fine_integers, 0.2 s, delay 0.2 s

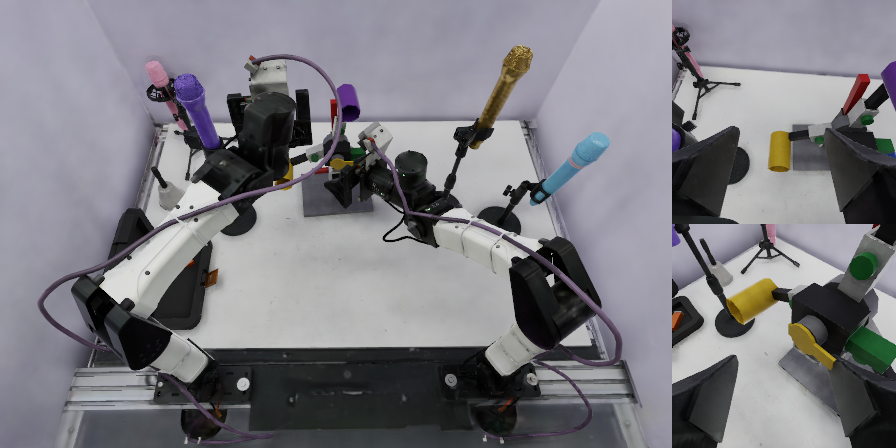R 391 4 242, 64 76 -14, 75 -65 -11, 80. L 406 127 389, 97 8 -25, 9 -100 1, 79. Camera -157 12 948, 51 1 -86, -1 -100 -1
39106,370,24218,-18571,-7393,-15226,7994,40615,12731,38935,-24419,-1160,-18979,7930

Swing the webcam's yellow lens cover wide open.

35277,3037,25630,-18285,-7313,-15425,7978,40593,12727,38928,-24419,-1158,-18976,8046
